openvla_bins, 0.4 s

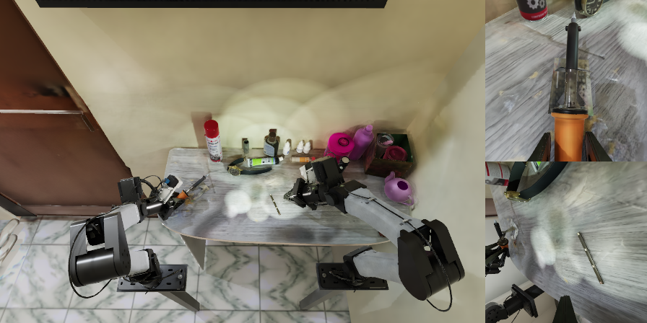R 146 116 942, -64 18 75, 71 51 49, 0. L -224 130 1009, 60 -11 79, 67 61 -43, 32. Camera 949, -1 -53 -84

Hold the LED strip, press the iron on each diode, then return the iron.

128 128 128 128 128 128 0 127 126 124 134 127 127 151
